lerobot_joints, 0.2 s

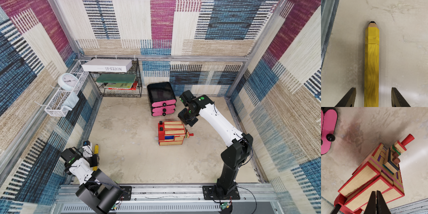R joints 30 107 110 -80 -4 76, 341 -102 201, 16 17 -97, -69 -68 -23, 3. L joints 55 63 31 -38 20 39, 173 451 49, 45 7 -89, 21 -98 3, 48. Camera -105 47 911, 63 -1 -78, -1 -100 1
{"right_j1.pos": 30.0, "right_j2.pos": 106.7, "right_j3.pos": 110.3, "right_j4.pos": -79.9, "right_j5.pos": -3.6, "right_j6.pos": 75.8, "right_grip.pos": 4, "left_j1.pos": 55.5, "left_j2.pos": 62.8, "left_j3.pos": 30.9, "left_j4.pos": -38.2, "left_j5.pos": 19.8, "left_j6.pos": 39.3, "left_grip.pos": 54}

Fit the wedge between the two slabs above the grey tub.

{"right_j1.pos": 30.0, "right_j2.pos": 106.7, "right_j3.pos": 110.4, "right_j4.pos": -79.9, "right_j5.pos": -3.6, "right_j6.pos": 75.8, "right_grip.pos": 3, "left_j1.pos": 55.6, "left_j2.pos": 62.3, "left_j3.pos": 31.5, "left_j4.pos": -37.3, "left_j5.pos": 20.2, "left_j6.pos": 39.2, "left_grip.pos": 53}
